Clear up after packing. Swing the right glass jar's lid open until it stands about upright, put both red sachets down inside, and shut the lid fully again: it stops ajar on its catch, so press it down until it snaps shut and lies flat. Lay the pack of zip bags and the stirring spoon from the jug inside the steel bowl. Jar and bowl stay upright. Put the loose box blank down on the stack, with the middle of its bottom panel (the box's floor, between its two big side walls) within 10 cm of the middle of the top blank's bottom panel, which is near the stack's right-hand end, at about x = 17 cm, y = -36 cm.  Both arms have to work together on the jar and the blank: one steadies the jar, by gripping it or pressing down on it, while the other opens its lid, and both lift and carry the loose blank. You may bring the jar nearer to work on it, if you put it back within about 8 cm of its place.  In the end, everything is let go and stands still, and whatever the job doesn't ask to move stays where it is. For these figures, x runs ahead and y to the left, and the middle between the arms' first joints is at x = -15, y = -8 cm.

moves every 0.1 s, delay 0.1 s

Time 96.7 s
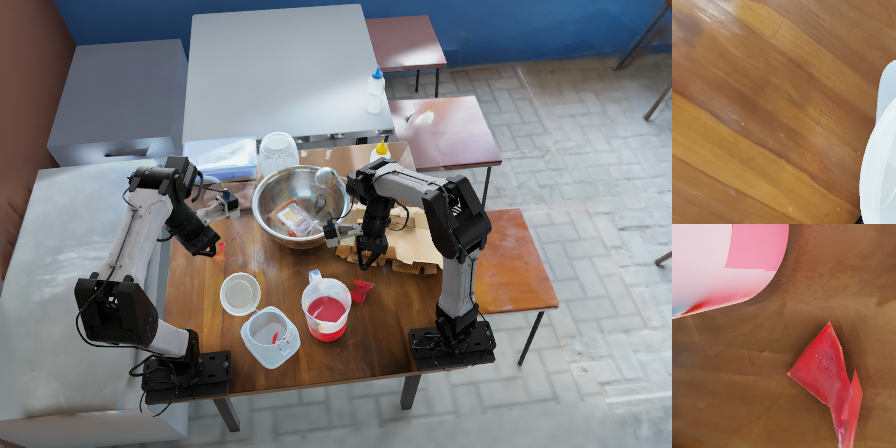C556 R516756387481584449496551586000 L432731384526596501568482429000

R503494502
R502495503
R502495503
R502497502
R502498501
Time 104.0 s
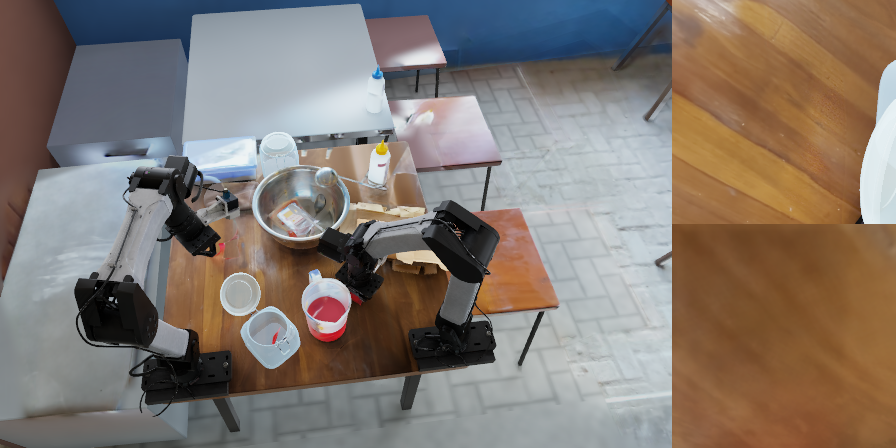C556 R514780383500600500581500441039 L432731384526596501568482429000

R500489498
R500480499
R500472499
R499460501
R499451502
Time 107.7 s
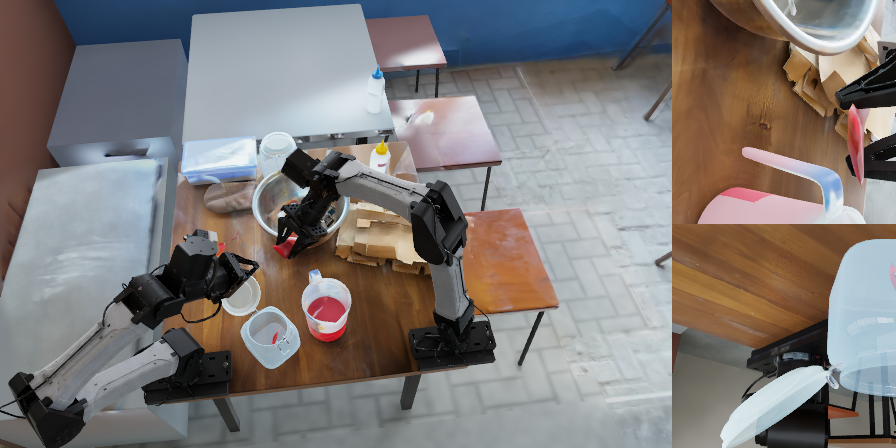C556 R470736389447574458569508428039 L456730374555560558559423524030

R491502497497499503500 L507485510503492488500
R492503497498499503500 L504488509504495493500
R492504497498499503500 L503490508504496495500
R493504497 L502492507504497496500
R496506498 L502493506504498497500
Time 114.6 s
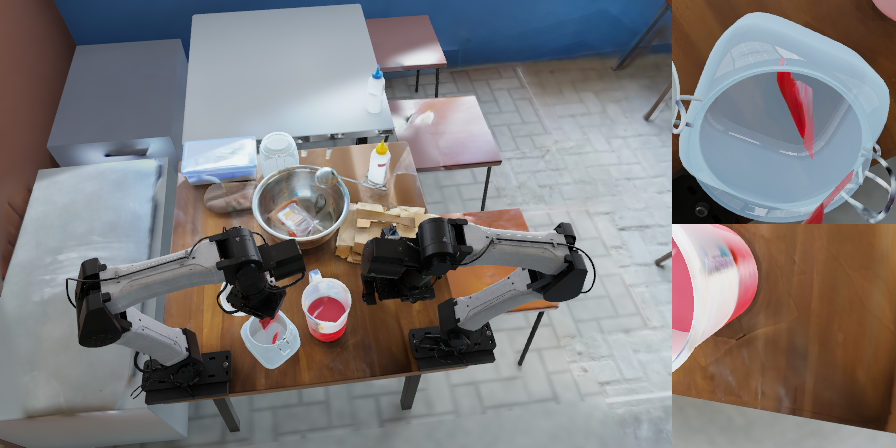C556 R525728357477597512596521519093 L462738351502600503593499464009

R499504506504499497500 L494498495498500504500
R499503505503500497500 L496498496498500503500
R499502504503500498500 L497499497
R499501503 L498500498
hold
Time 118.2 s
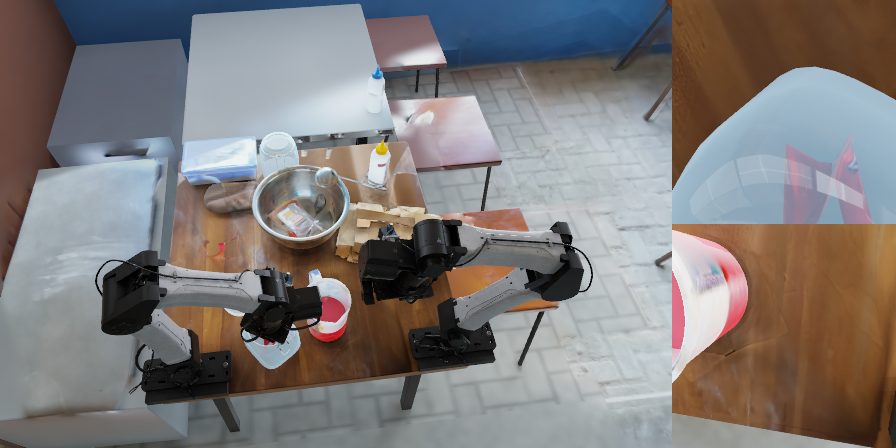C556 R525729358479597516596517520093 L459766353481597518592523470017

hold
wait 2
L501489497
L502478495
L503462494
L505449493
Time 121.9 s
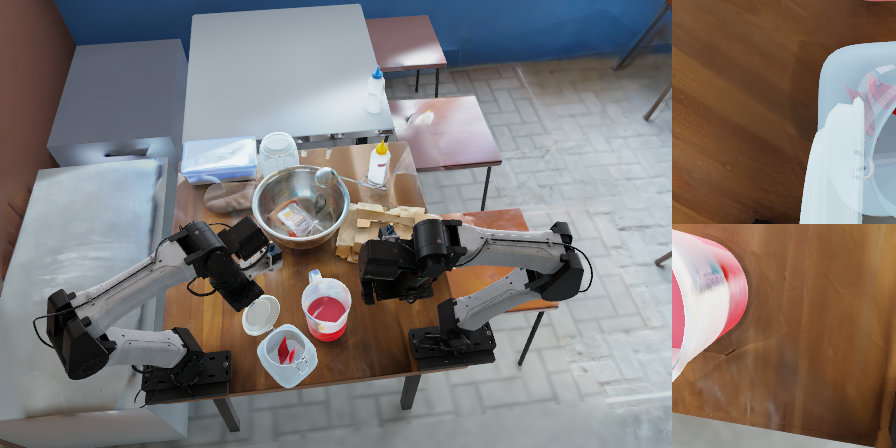C556 R525729358479597516596517520093 L455741356520598501568487428000

L522518490499492494500
L519512495500493493500
L517509499500495492500
L515508499500497493500
L514508499500498493500
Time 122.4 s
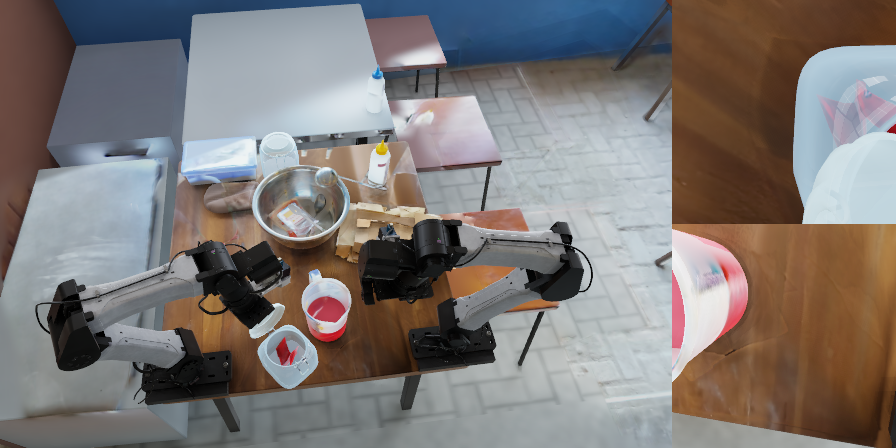C556 R525729358479597516596517520093 L458749352519598501572487432000

L514508498501499493500
L514508498500499493500
L512510498500499494500
L508509498499499496500
L504508497
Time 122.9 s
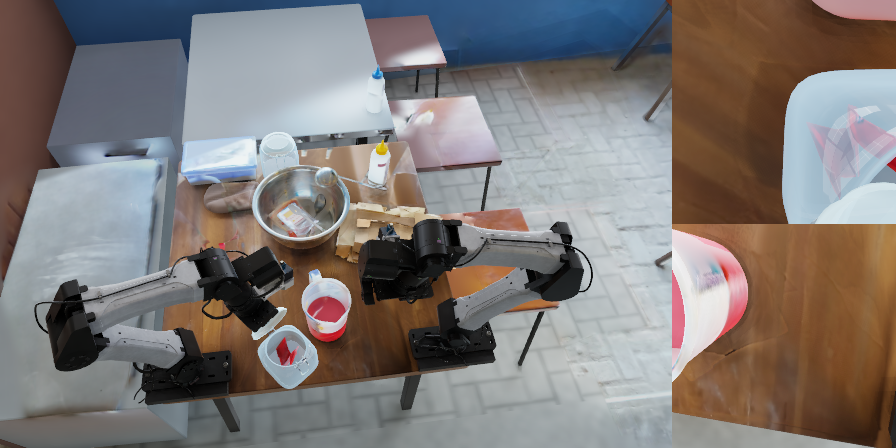C556 R525729358479597516596517520093 L461753352524597503572484432000

L502505497
L505499498
L507497498499499497500
L507497498499499497500
L506497498
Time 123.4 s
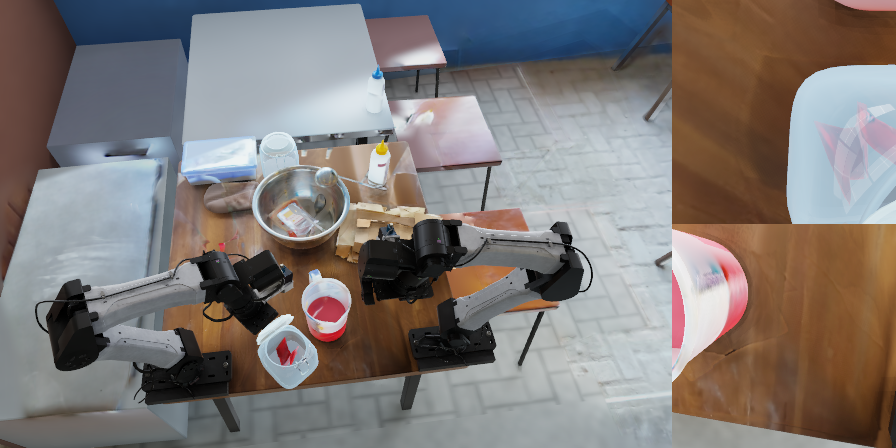C556 R525729358479597516596517520093 L460755352523597502572485432000

L505497499
L504497499
L503498499
L503498499
L502498500
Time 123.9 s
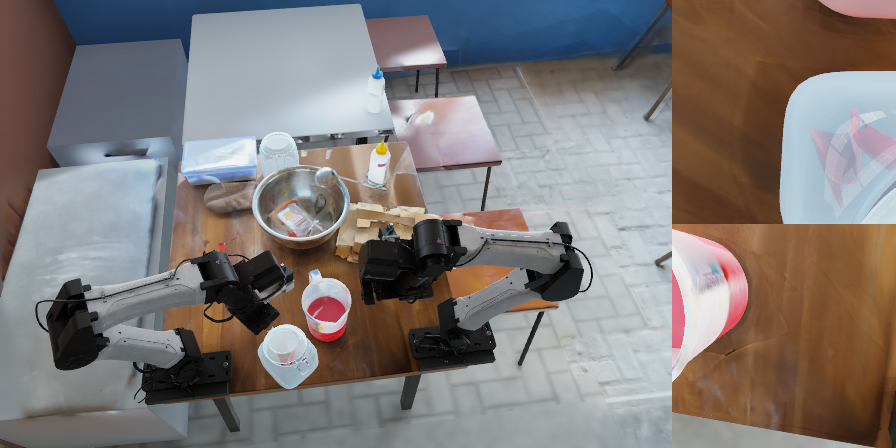C556 R525729358479597516596517520093 L461755352524597502573484433000

L501498500
L501498500
hold
hold
hold
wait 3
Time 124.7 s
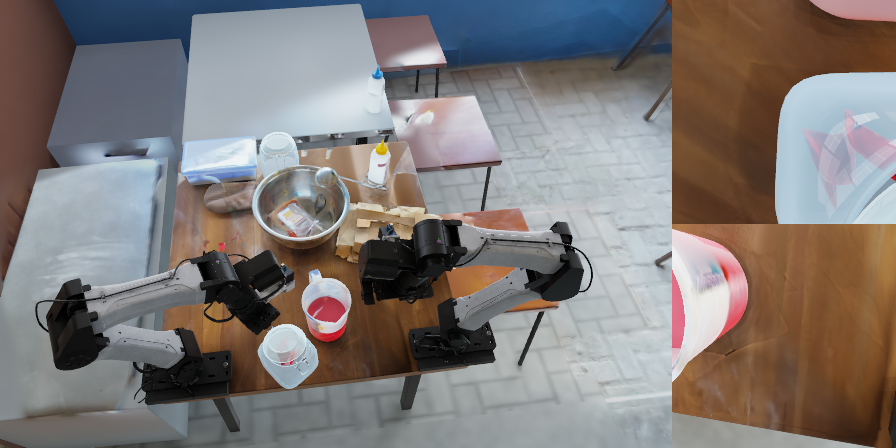C556 R525729358479597516596517520093 L462754351525597502572483433000

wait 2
L499489501502501500500
L499477501
L504468496504501501500
L507467490505501502500
L512481479505501504500
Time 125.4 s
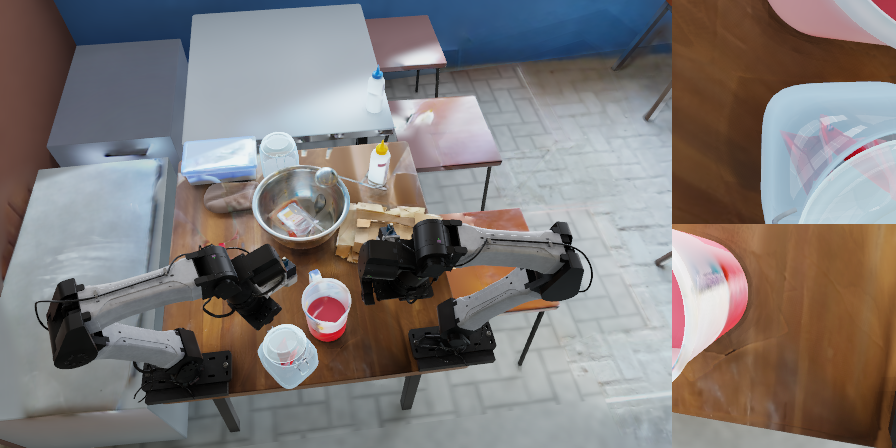C556 R525729358479597516596517520093 L464748352528596503571482432000

L516494475504498506500
L516506476504496506500
L517509482505494505500
L512512494505492502500
L509515502504492500500
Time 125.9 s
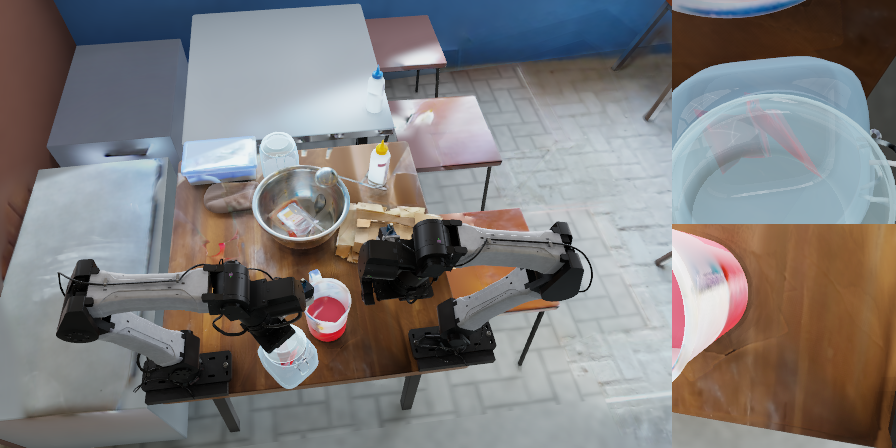C556 R525729358479597516596517520093 L472744339524597505566488425000

L504517507503493499500
L500522507503495501500
L498523506503497501500
L499522505503497501500
L499523505502497501500
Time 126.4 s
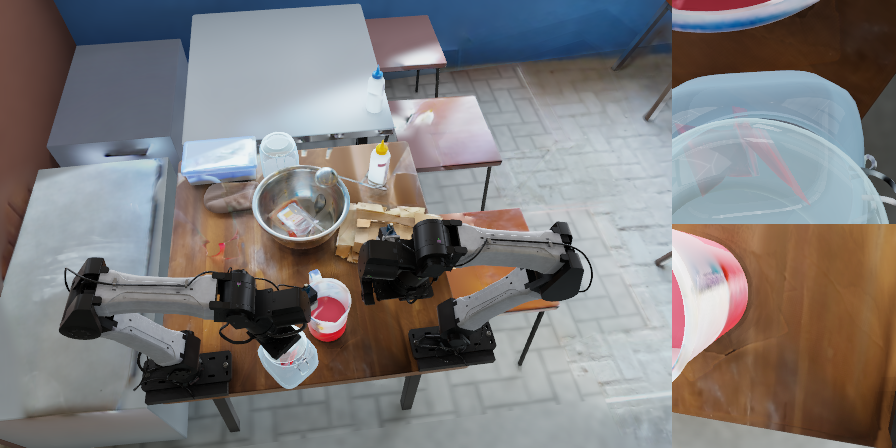C556 R525729358479597516596517520093 L474747338525596508568488428000

L497526505502498502500
L496524505502498503500
L495519505502498504500
L496514505502498504500
L494514504502498504500
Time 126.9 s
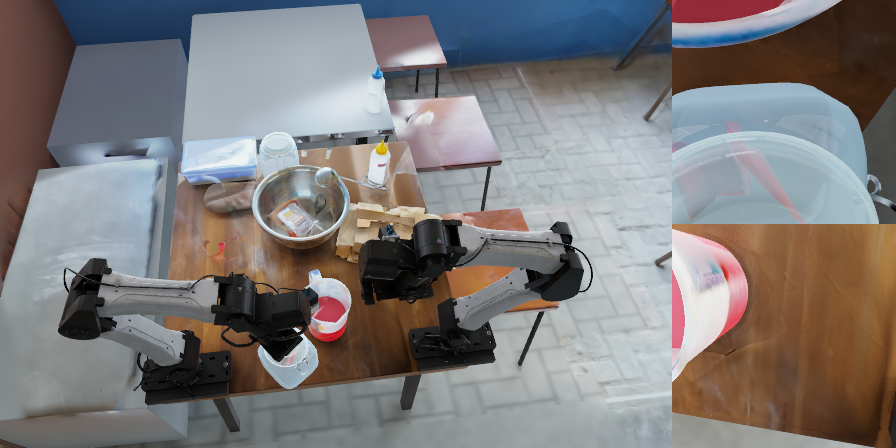C556 R525729358479597516596517520093 L475751338527596508569486428000

L493514504502498505500
L493514505502498505500
L492514504502498505500
L492514504502499505500
L491514503502499505500
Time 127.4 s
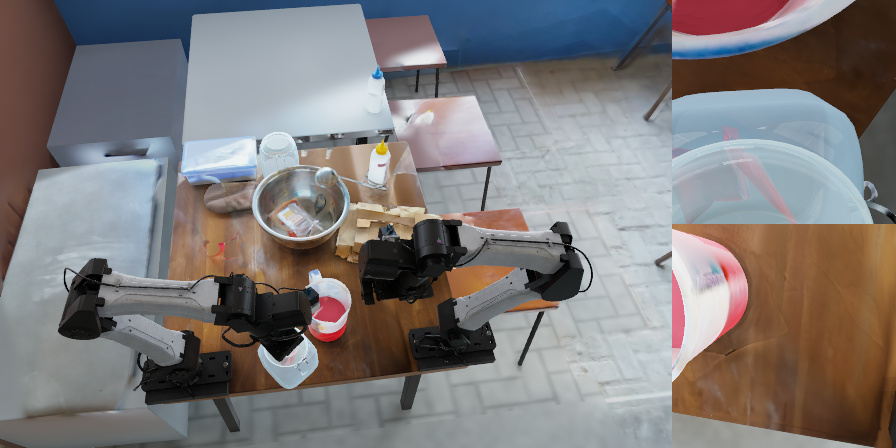C556 R525729358479597516596517520093 L476751339528596508569486429000

L491514503502499506500
L490514503502499506500
L490514503502499506500
L490514503502499506500
L491501503502499506500
L493488502501499506500
L490470506502498506514
L489453510502497504507
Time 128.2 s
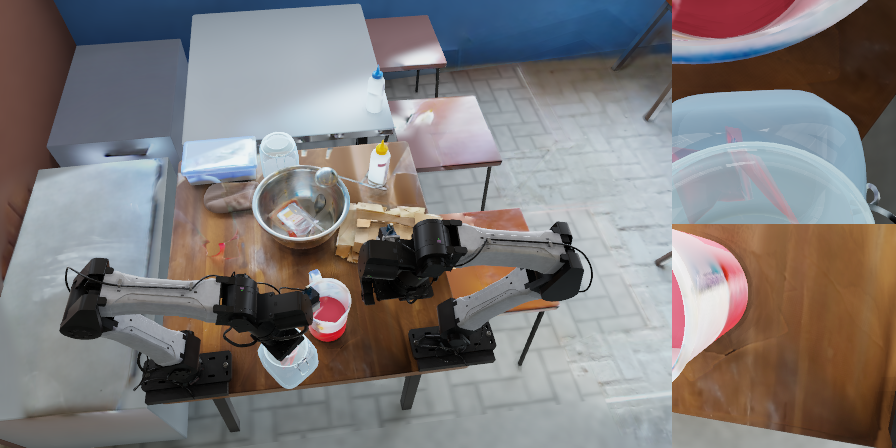C556 R525729358479597516596517520093 L475750339526596509570488429001

R491501494501496499500 L470454527503493499524
R482503488503493498500 L448468543505490499518
R463505477509489497500 L427482553507488500535
R447504472515489498500 L422488551509489501523
R433502469522492501500 L425492549510488503534
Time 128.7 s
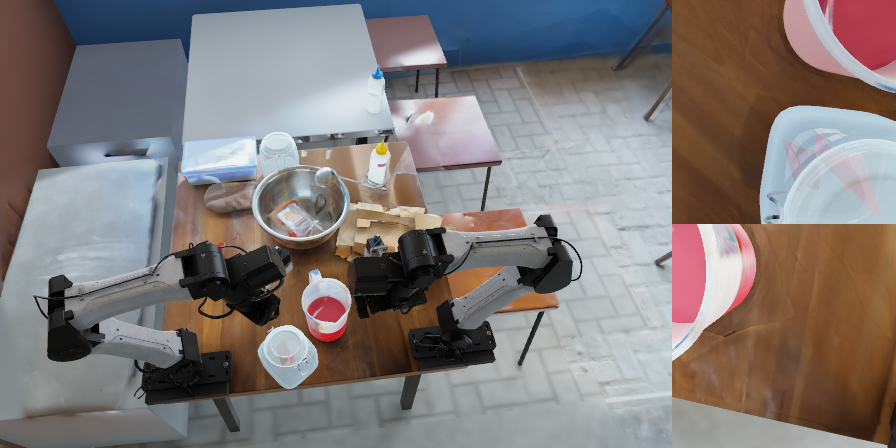C556 R520732352484597517594510532093 L462736355527594520582488444043

R427502470528496505500 L430494547510487504523
R427499471531501510500 L440494541509488505528
R427498473532503513500 L449494536508489505517
R432499478529505514500 L466494526506494504516
R438499483526505514500 L479493521505498502507
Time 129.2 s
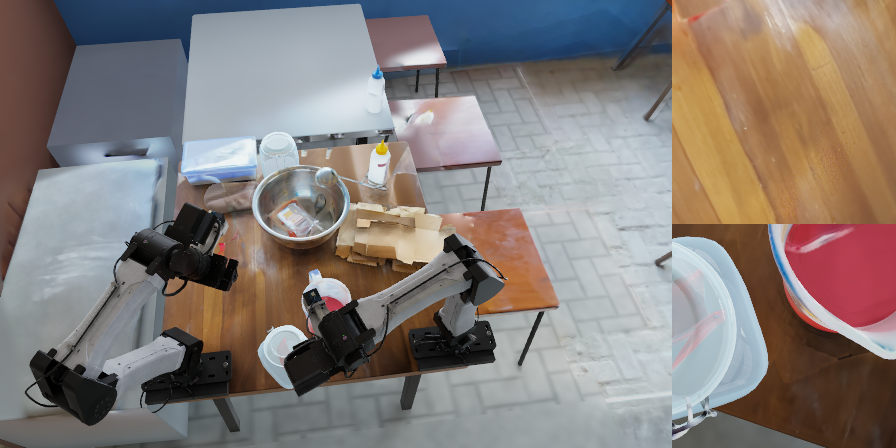C556 R491738333482588544590497543093 L433733375513592538596497473089

R454505500520505510500 L492493514505502500500
R467512513515503507500 L500492509505504499500
R481513521510502505500 L504491506505504498500
R486513521507501504500 L504492504504504498500
R491509517506500502500 L504492503504503498500
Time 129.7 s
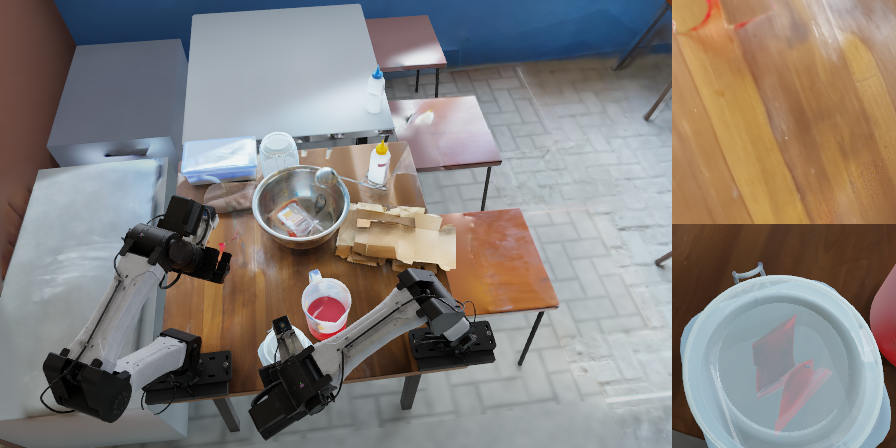C556 R477743329476578558592499540093 L428734378509592538597500476094

R493502511505499502500 L504492503504503498500
R494498507505499502500 L503492503503502498500
R497497508505499501500 L502493502503501498500
R498497508505499500500 L501494502
R499497508505499500500 L501496501
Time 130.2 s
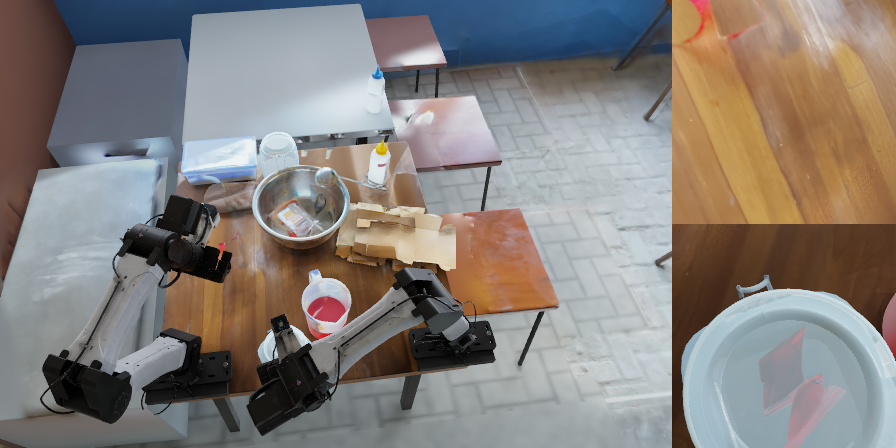C556 R475746332475577559592500539093 L429733379512591540596499473094

R499497507504500500500
R500498506503500500500
R500499504
R501500502
hold
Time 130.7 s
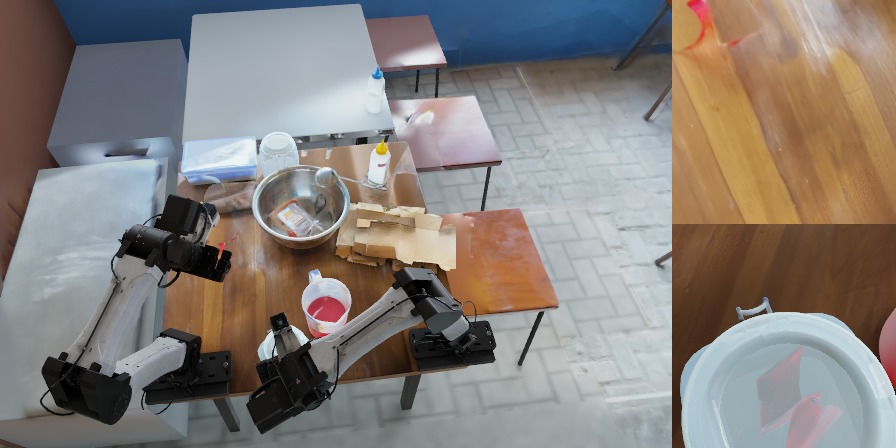C556 R474745333474574561592499540093 L430732379512591541596499473094

hold
hold
R501508504
R500515507
R497520510
R493519509
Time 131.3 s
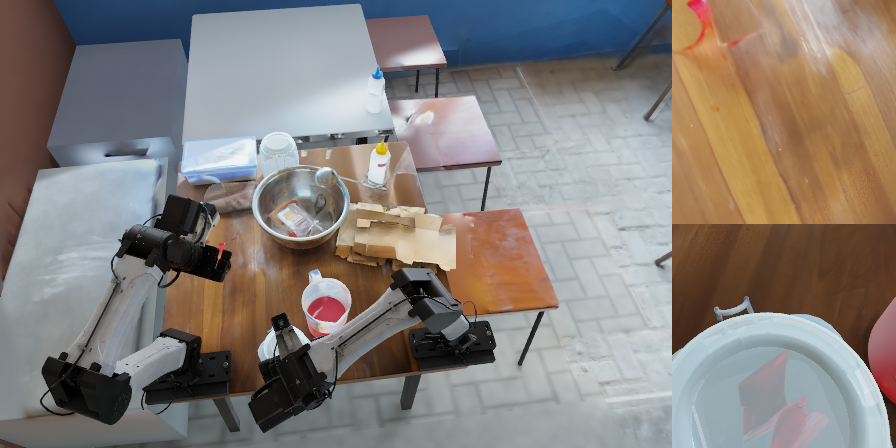C556 R475748335476574563592496540093 L430732379512591541596499473094

R490514508498500504500
R491513509497500502500
R492508510
R492506511
R495503506
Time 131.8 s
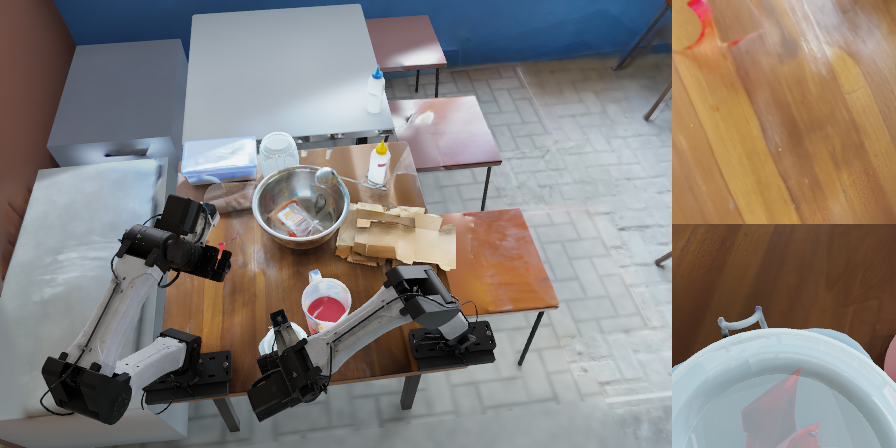C556 R473754340475574563592497539093 L430732379512591541596499473094

R497501502
R498499499
R498499498
R498499498
R498499498497500502500
R498499498497500502500
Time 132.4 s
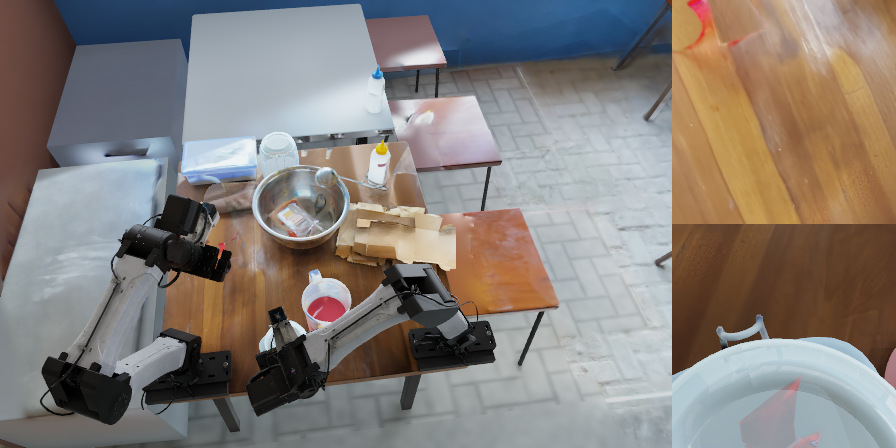C556 R473755342476573563592496540094 L430732379512591541596499473094

R498499498
R498499498
R498499498
R499499498
R499499498
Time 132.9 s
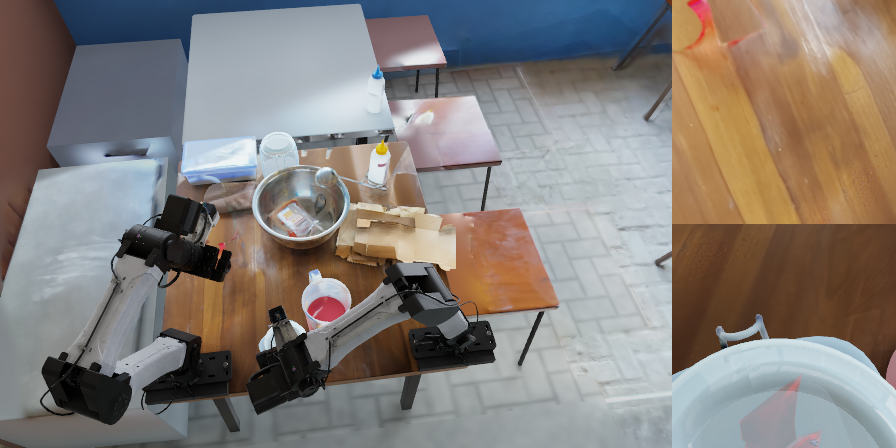C556 R472755342475574562592497540094 L430732379512591541596499473094

R499499498
R499499498
R499499498
R499500500
R498502502
R498503504
R498505506
R498504505
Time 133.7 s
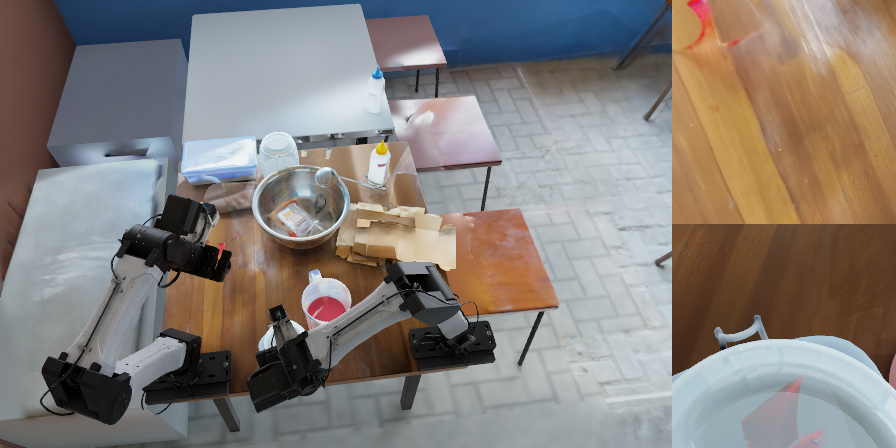C556 R472755342475575561592499540094 L430732379512591541596499473094

R498504504
R499502502
R500502501502499498500
R500502501502499498500
R500502501502499498500
R500502501502499498500
R500502501
R500502501
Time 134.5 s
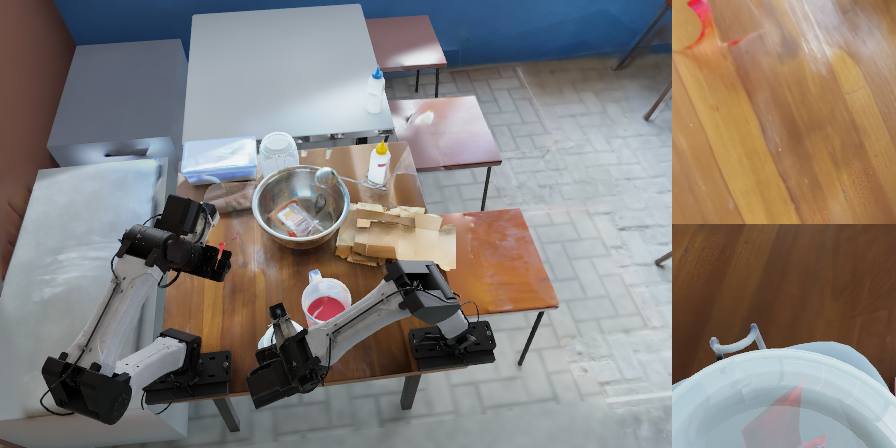C556 R472756343474575561592500539094 L430732379512591541596499473094

R499502501
R500502501
R499502501
hold
hold
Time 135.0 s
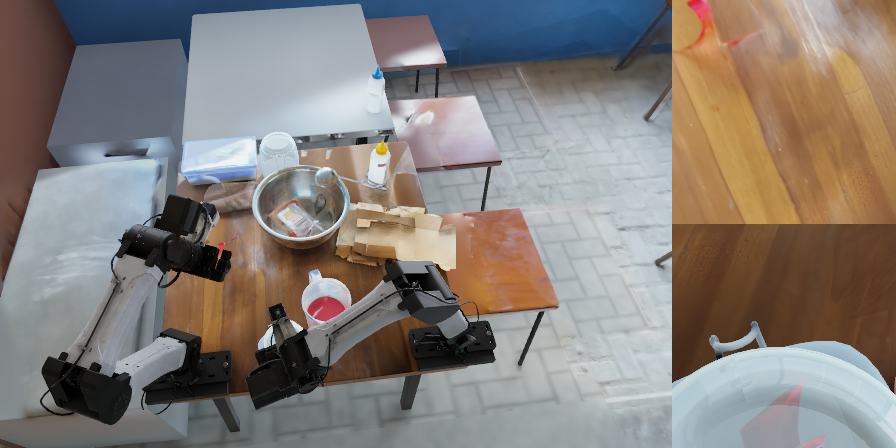C556 R472756343475575561592499540094 L430732379512591541596499473094

hold
R499497501
R500497501
R500497501500500501492
R500498501500500500492
R500498501500500500492
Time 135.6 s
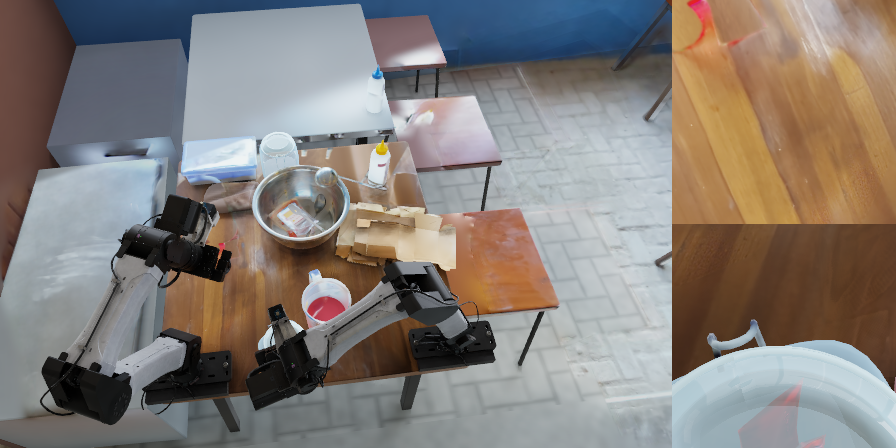C556 R472757343475575561592498540094 L430732379512591541596499473094

R500498501
R500498500
R498490498
R497483496
R495471495
R494460495501499501490
R495446498501496501490
